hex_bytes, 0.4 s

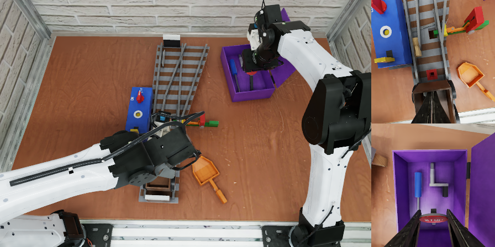R 226 644 533, -5 93 37, 99 0 14, 48. L -66 605 201, 5 91 42, 98 4 -19, 0. Camera 716, 0 90 44, 100 0 0

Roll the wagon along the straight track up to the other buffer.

7F77FE9147FE7FA8007F69FB7928FC7F5833842FFF
